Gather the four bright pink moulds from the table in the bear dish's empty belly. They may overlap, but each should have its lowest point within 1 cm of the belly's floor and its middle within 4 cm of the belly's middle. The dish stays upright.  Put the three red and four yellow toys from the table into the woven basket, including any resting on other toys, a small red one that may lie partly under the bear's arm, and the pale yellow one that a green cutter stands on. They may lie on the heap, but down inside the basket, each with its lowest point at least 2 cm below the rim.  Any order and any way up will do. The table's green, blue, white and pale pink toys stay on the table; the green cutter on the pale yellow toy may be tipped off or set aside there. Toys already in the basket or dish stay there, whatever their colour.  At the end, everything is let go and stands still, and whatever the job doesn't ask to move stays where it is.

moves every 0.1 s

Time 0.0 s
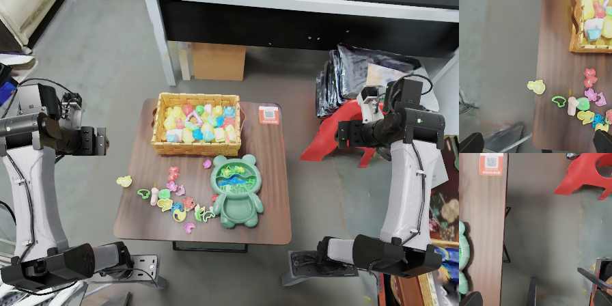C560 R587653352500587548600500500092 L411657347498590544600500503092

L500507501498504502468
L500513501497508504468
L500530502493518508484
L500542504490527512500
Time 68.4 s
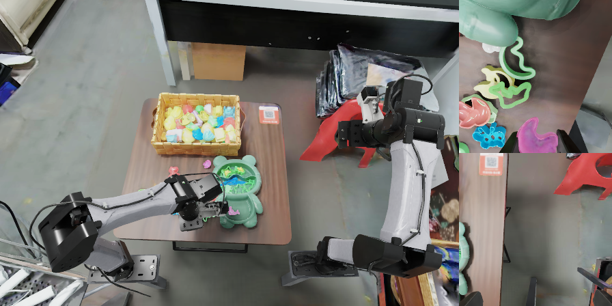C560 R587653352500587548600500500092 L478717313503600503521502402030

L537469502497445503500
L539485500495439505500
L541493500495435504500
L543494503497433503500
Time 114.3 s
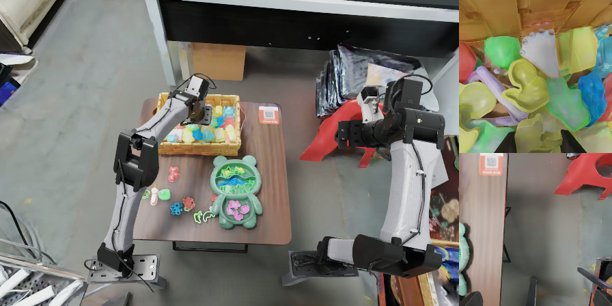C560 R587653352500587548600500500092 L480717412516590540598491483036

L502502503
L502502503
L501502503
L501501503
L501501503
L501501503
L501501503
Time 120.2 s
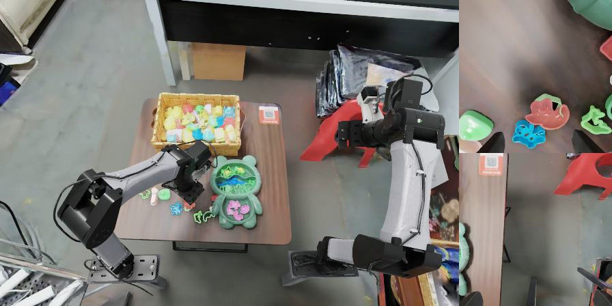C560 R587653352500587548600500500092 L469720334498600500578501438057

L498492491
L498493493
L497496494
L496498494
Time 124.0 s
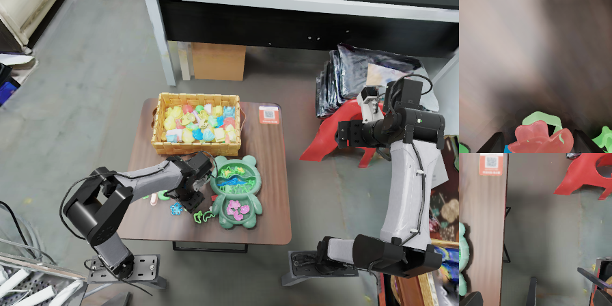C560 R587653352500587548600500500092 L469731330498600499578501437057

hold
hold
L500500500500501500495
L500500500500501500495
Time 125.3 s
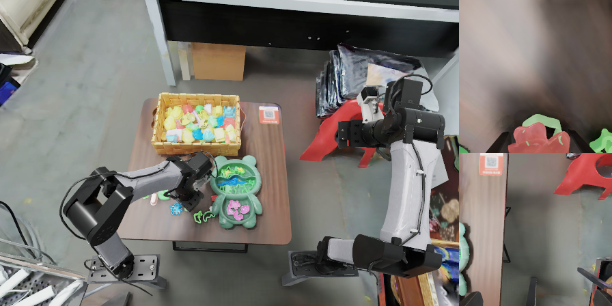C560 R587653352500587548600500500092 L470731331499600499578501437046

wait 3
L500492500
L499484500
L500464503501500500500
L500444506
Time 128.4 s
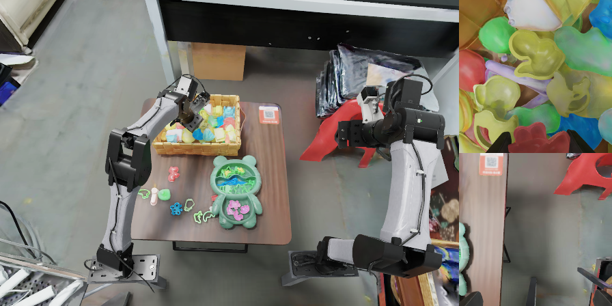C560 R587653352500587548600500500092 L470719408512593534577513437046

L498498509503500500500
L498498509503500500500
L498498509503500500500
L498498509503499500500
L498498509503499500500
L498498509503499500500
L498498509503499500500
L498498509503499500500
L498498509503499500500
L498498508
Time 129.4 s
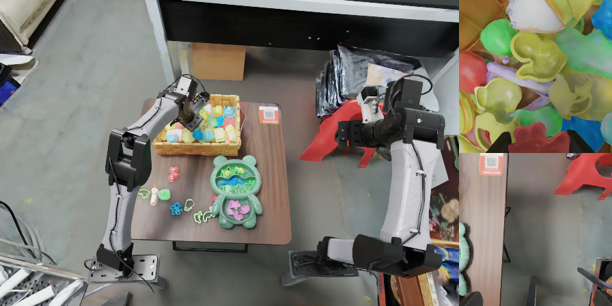C560 R587653352500587548600500500092 L470720409512593535577513437046

L499497507
L500495505
L501495504
L501495504
L501495504
L501495504
L501495503
L501496503
L501496503
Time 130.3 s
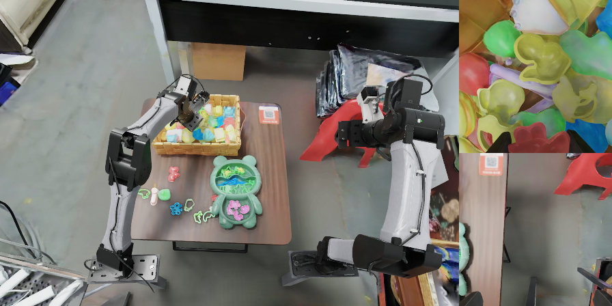C560 R587653352500587548600500500092 L470720410512593536577514438046

L500496503502500500514
L500496503501500500512
L500496503501500500507
L500496502
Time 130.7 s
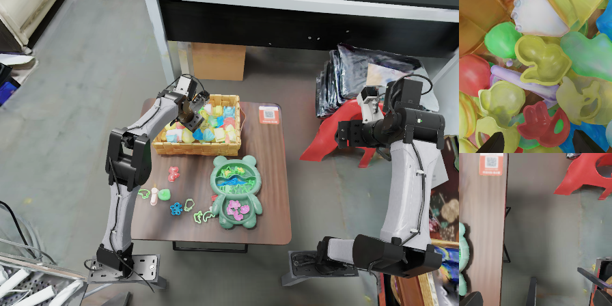C560 R587653352500587548600500500092 L470720410513592536577514438058

L500496502
L500496502
L500488502
L500480502
L497463492501494500500
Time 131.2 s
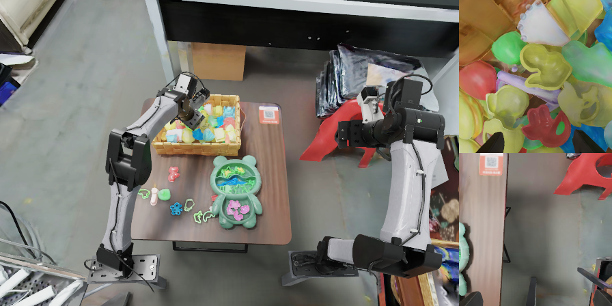C560 R587653352500587548600500500092 L471717412513591538577515438058

L494452479500487501500
L487450456500472501500
L482440440505460501500
L482442429510452499500
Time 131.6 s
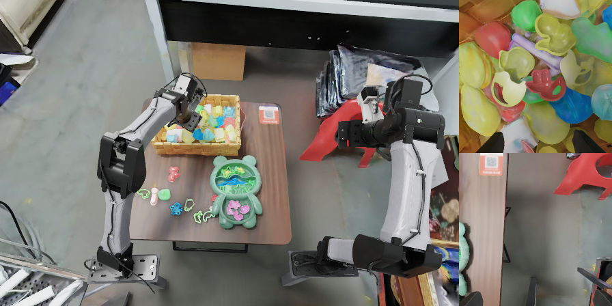C560 R587653352500587548600500500092 L467708400502592538589516458058

L482450430514448498500
L477467434518445497500
L473478438521443496500
L472489439525444495500
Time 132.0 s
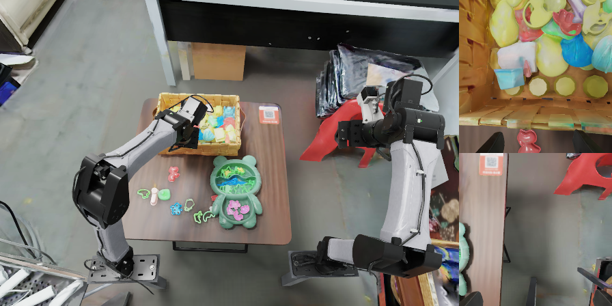C560 R587653352500587548600500500092 L463703377481588544598518505058

L473493441530445494500
L475509452530452493500
L478523463529459493500
L482528481524471495500
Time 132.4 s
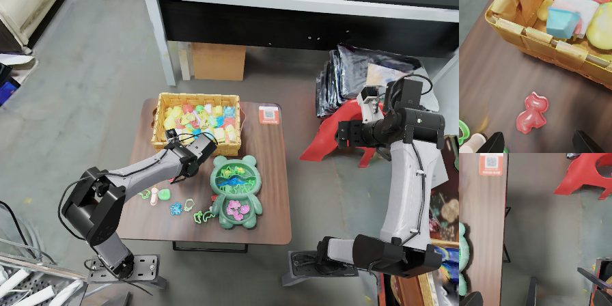C560 R587653352500587548600500500092 L457712360464580548588512546058

L488525494519481496500
L495513503515488497500
L497508504511493499500
L496501502508496501500
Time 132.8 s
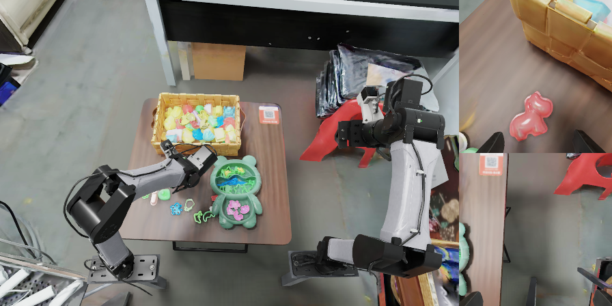C560 R587653352500587548600500500092 L456718360462576552582502557058

L495498499506497502500
L494497497504498503500
L493497496503498504500
L492497495502499505500
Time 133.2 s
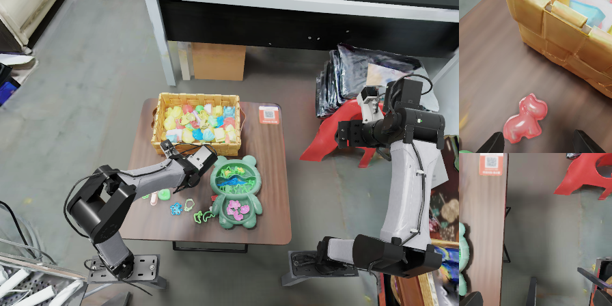C560 R587653352500587548600500500092 L457718361463576554582499558058

L492497495502499505500
L492497495502499505500
L492497495502499505500
L492497494502499505500
L492497494502499505500
L493497495501499504500
L494497496501499504500
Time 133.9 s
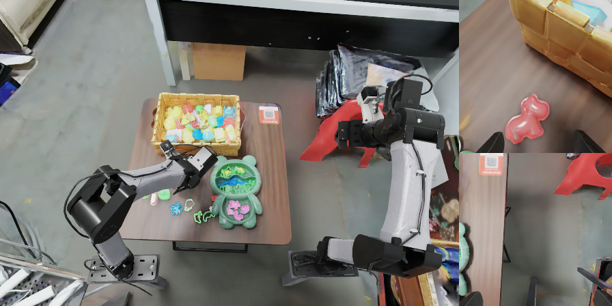C560 R587653352500587548600500500092 L456718360462575554582500558058

L494497496501499503500
L494497496501499503500
L494497496501499503500
L494497496501499503500
L494497496501499503500
L494497496501499503500
L494497496501499503500
L494497496501499503500
L495497496501499503500
L496497497
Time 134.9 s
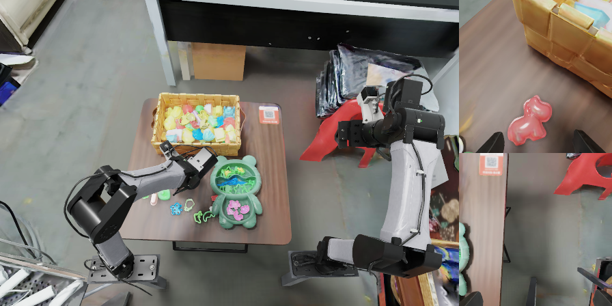C560 R587653352500587548600500500092 L456718360460574555581500559058

L497497498
L497498498
L497498497
L497498497
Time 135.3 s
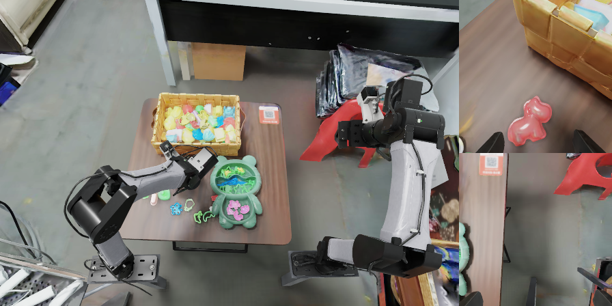C560 R587653352500587548600500500092 L456718360460573555581500559058

L496500499499500501462
L495501502499500501462
L491502507499500501480
L489503512
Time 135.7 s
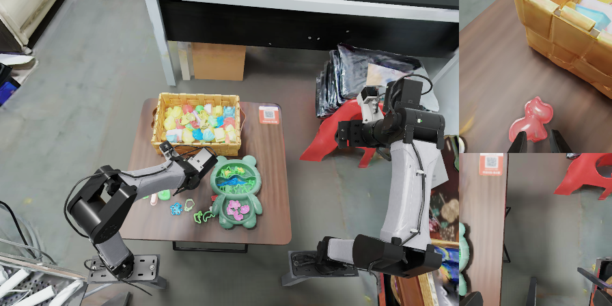C560 R587653352500587548600500500092 L455718360459573555581501559021

L486507517
L486509520
L489519518499503501500
L491526516498503500500
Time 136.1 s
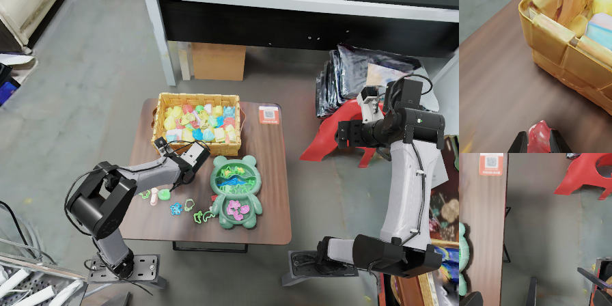C560 R587653352500587548600500500092 L449721365457572554580501561020

L496528512498504500500
L500526510499503499500
L504519508500503498500
L505515506500503497500
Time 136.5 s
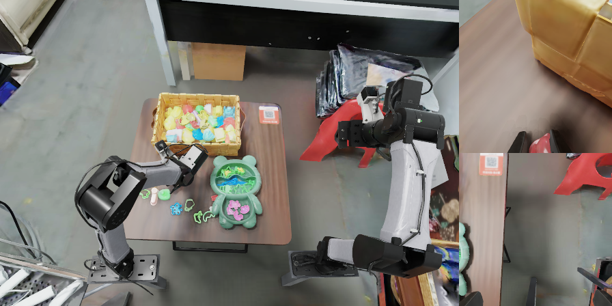C560 R587653352500587548600500500092 L448728367457572554580503560020

L504509505500502497500
L503506504499502498500
L504506501497502498500
L505507498495502497500
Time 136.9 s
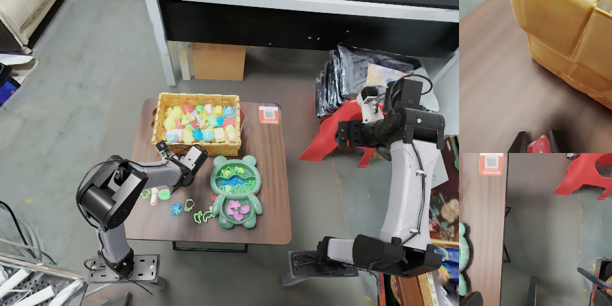C560 R587653352500587548600500500092 L449729367458572555580501560020

L510507491493502495500
L514507485490502494500
L517506479487501491500
L520505474483502488500
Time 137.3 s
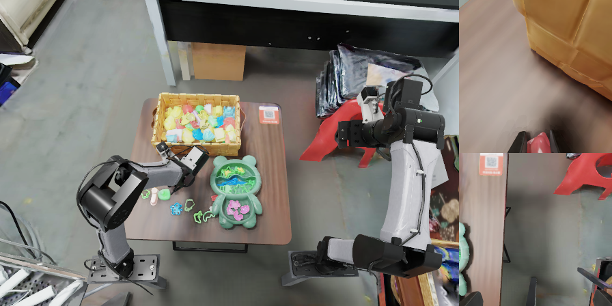C560 R587653352500587548600500500092 L450730365460575553580501560020

L523505469479502485500
L523503467476502483500
L524501466473501481500
L525501465470501478500
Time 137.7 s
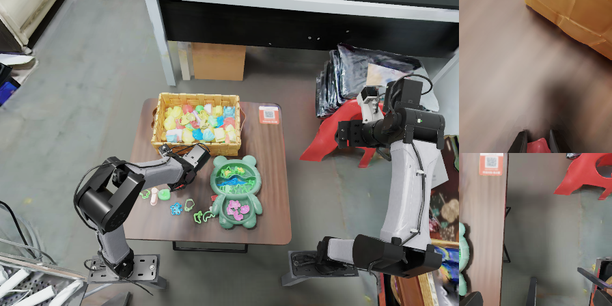C560 R587653352500587548600500500092 L456731359471587539581501558020

L523501466470500478500
L521501466471500479500
L516501470476501484500
L514500473481502487500
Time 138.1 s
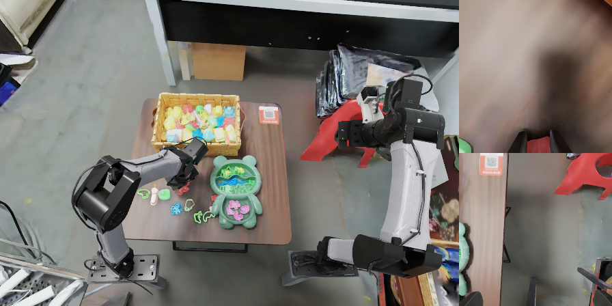C560 R587653352500587548600500500092 L460731354484596522581500559020

L510491478485502491500
L508481482488502493500
L507463483488509494500
L507446486489516494500
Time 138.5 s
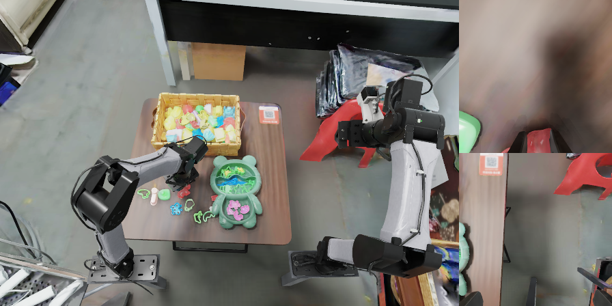C560 R587653352500587548600500500092 L462728350487598513582503557020

L508450486488529493500
L506463482485540493500
L502485477483542495500
L503496477484541494500
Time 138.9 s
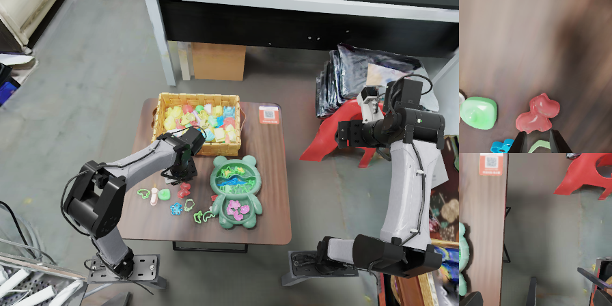C560 R587653352500587548600500500092 L463720348493600507596505528020

L505500483488531493500
L506503487491522494500
L504502489493513495500
L503502490494508495500
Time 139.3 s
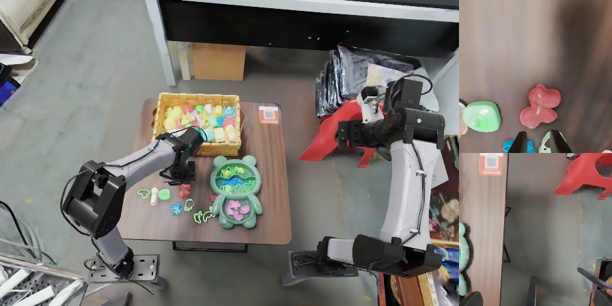C560 R587653352500587548600500500092 L464720346496600503600504508020

L503501492495505496500
L503500493495504496500
L504499494496503496500
L504499494496502495500
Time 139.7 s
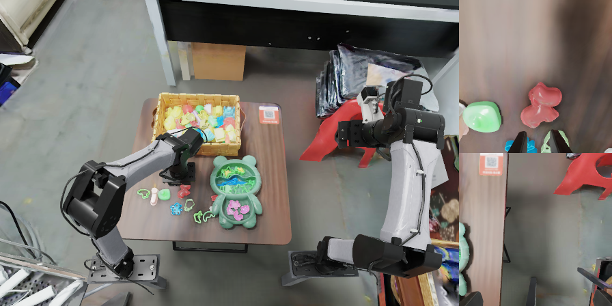C560 R587653352500587548600500500092 L464721345496600502600504506020

L504499494496502495500
L504499494496502495500
L504499494496502496500
L504499494496502496500
L504499494496502496500
L504499494496502496500
L504499494496502496500
L503499495496502496500
L501499496497501497500
L500499497
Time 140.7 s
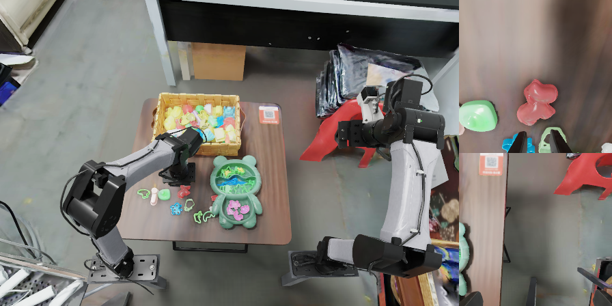C560 R587653352500587548600500500092 L465721345499600500600501504020

L499499497
L499499497
L499499498
L499499498
L499499498
L498499498
L499499498
L498499498
L498499498
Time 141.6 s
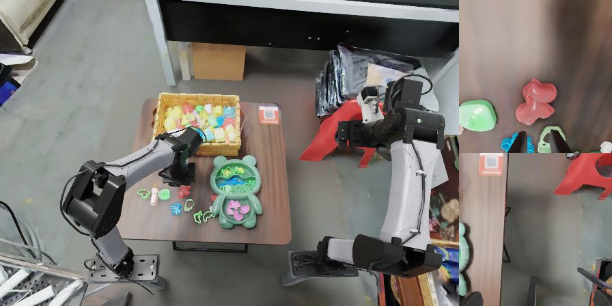C560 R587653352500587548600500500092 L465721344499600500600501504020

L498501497499503500537
L498503497499505500537
L498506495499511500520
L499508496500516500500
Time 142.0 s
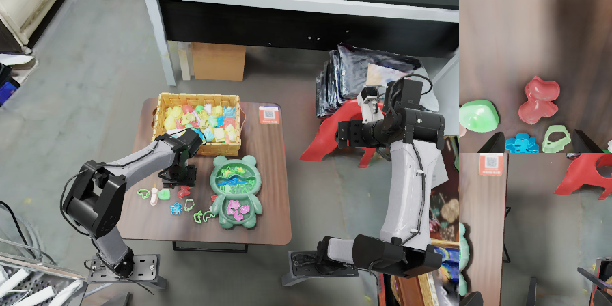C560 R587653352500587548600500500092 L464722343498600498600502498057

L500515497500518499500
L503520500502519498500
L505523502502515498500
L506523504502511498500
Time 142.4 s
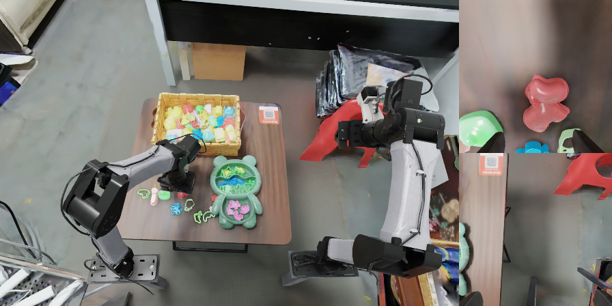C560 R587653352500587548600500500092 L463727341498600497598502483057

L506519506502506498500
L506515506502503498500
L506509506502502498500
L505506505502502498500
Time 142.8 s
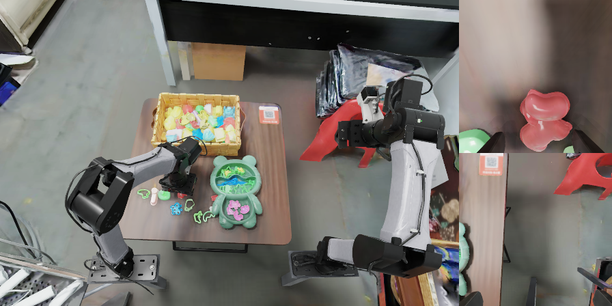C560 R587653352500587548600500500092 L463730342498600498598501480057

L504505503
L504505502
L504504502
L504504502
L503504502
L503504502
L503504502
L504504501
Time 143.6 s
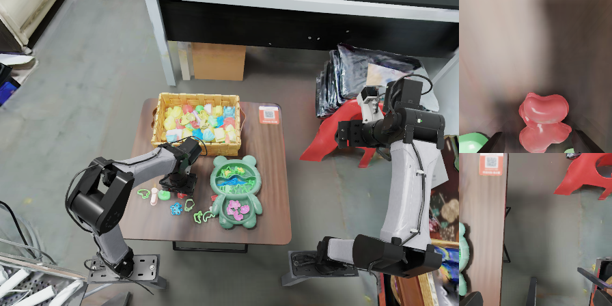C560 R587653352500587548600500500092 L463731342499600499598501479057

L504504501
L503504501
L502503501
L502503501
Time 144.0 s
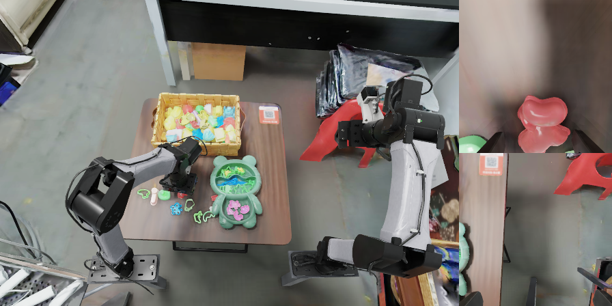C560 R587653352500587548600500500092 L464731342499600499598501479057

L501503500
L501502500
L501502500
L501502501
L502502501
L502502501
L502502500
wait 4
L501501501500500500495
L501501500500500500495
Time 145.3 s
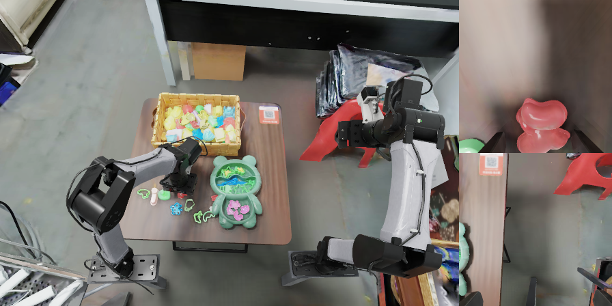C560 R587653352500587548600500500092 L464732342499600499598501479054

L500500500500500500495
L501500500500500500495
L500500500500500500495
L500500500500500500495
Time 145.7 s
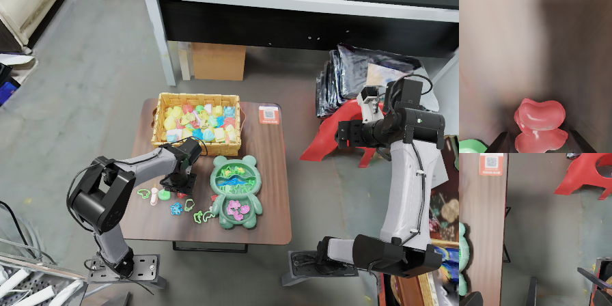C560 R587653352500587548600500500092 L464732342499600499598501479047

L500500500500500500495
L500500500500500500495
L500500500500500500495
L500500500500500500495
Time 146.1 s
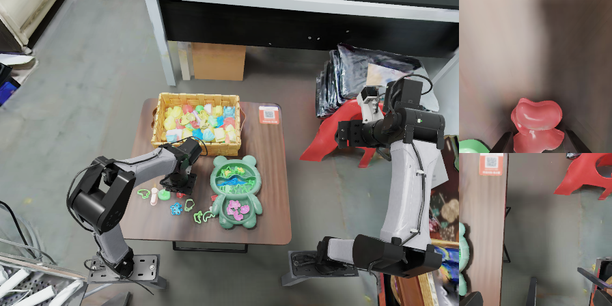C560 R587653352500587548600500500092 L464732342499600499598500479042

L500500500500500500495
L500500500500500500495
L500500500500500500508
hold
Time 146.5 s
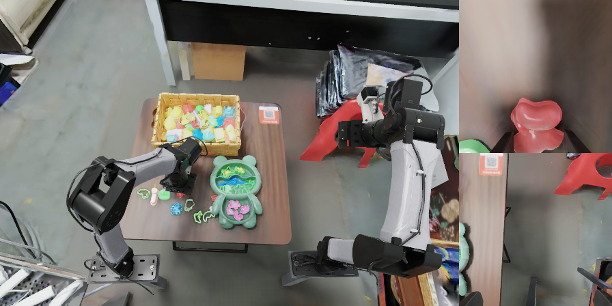C560 R587653352500587548600500500092 L464732342499600499598500479041

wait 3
L500492500
L500484500
L500464501
L500444503
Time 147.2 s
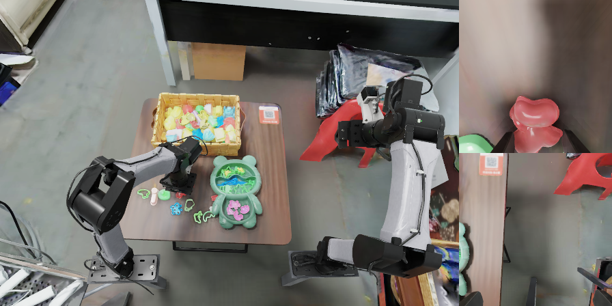C560 R587653352500587548600500500092 L464729342499600498598501479040

L500428518504503499500
L499420530506505498508
L495428544508508498500
L490439551508510500500
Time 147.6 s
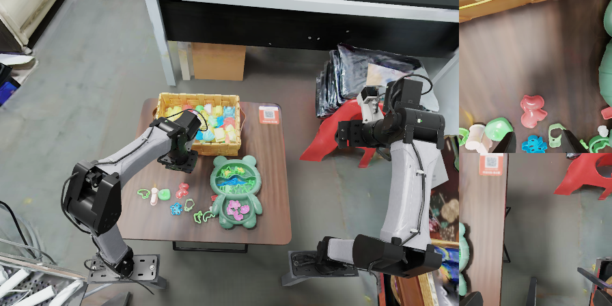C560 R587653352500587548600500500092 L467707356505600508597498474039

L488456555507513501500
L489469559506515503500
L490478563507516503508
L492480568509516503500
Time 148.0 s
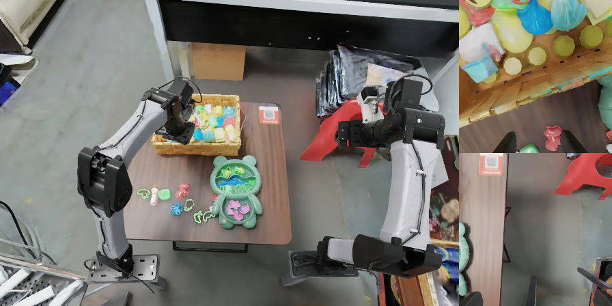C560 R587653352500587548600500500092 L465698379507598517593500463038

L493495567511516502500
L494509566511515502500
L494531549508512503500
L498543542509510501500
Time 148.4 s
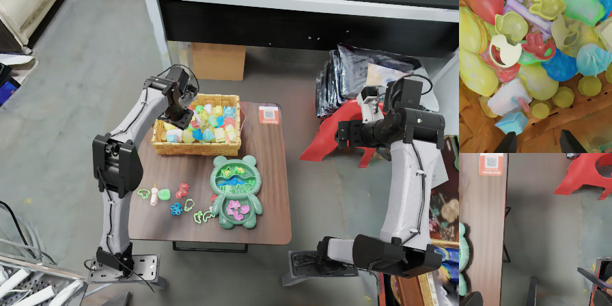C560 R587653352500587548600500500092 L463705395507597522587504452037

L501541527508506500500
L502537520508504500500
L502524519508502499500
L502513518508501499500
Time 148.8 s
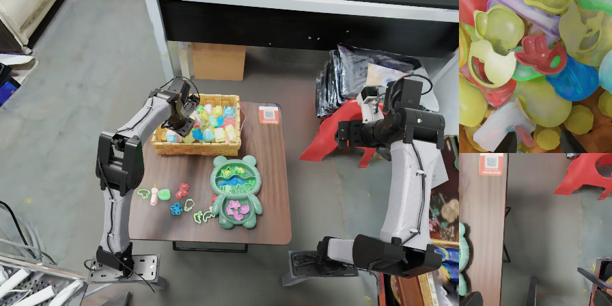C560 R587653352500587548600500500092 L463717398507597523585506448037

L502503516507500499500
L501499513506500499500
L500499510504500499500
L499499508503500500500
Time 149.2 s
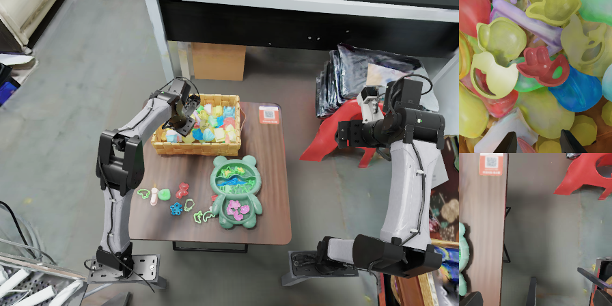C560 R587653352500587548600500500092 L463718399508596526585507447037

L499499508
L499499507503499500508
L499499507
L499499507
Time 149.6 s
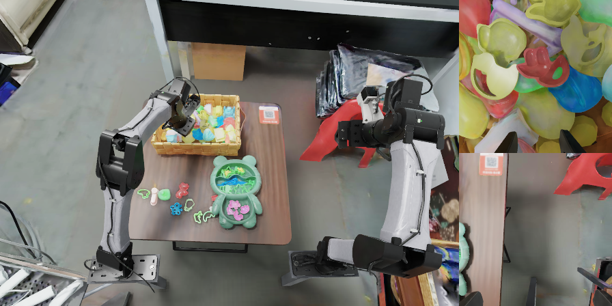C560 R587653352500587548600500500092 L463718399509596526585507447036

L499499507
L499499507502499500508
L499499507
L499499507
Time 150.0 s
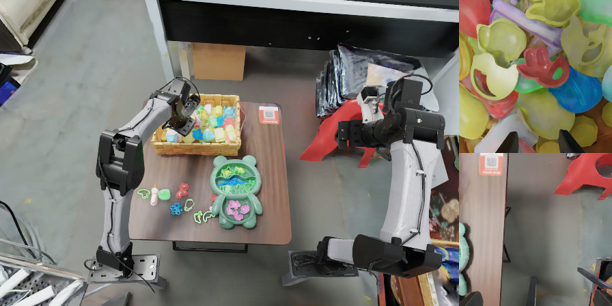C560 R587653352500587548600500500092 L463718400509596526585507447035

L499499507
L499498507
L499497507
L499496507503499500500
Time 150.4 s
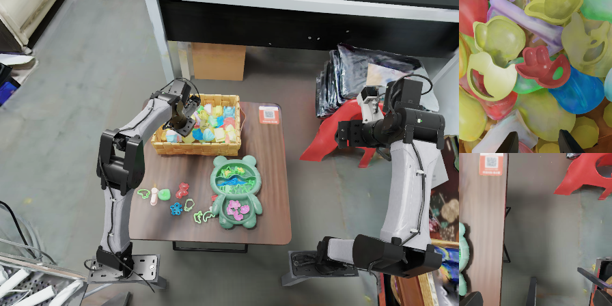C560 R587653352500587548600500500092 L463719399508596525585507447035

L499495507503499500500
L499495507503499500500
L499495507503499499500
L499495507503499499508
L499495507503499499500
L499495506
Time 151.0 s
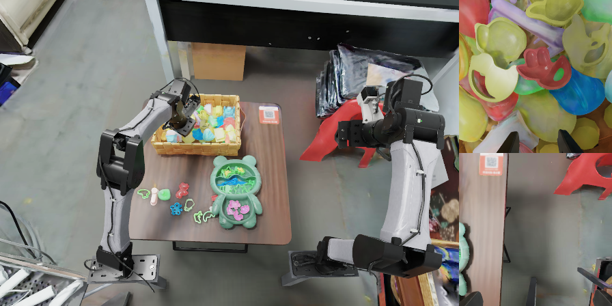C560 R587653352500587548600500500092 L463719400508596526585507447033

L499495506
L499495505
L500495504
L500495504
L500487504502500500522
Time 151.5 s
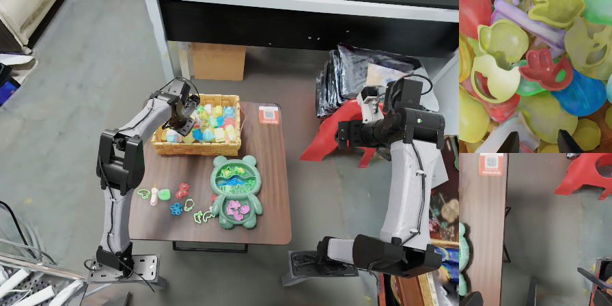C560 R587653352500587548600500500092 L463719400509596527585507448038

L500478504502500500522
L500456498501499500512
L499440488499498500500
L497446457493494501500
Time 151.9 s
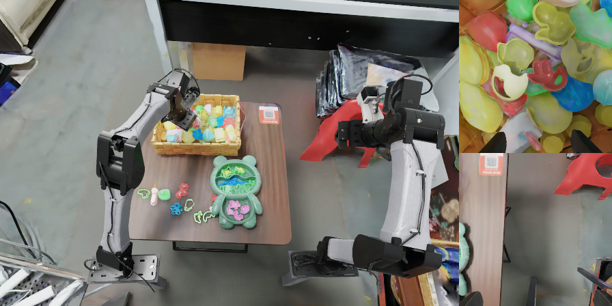C560 R587653352500587548600500500092 L464709402509595529585507448055

L496456428488490502500
L494472404484486503500
L498482396484485502500
L498497399486484503500
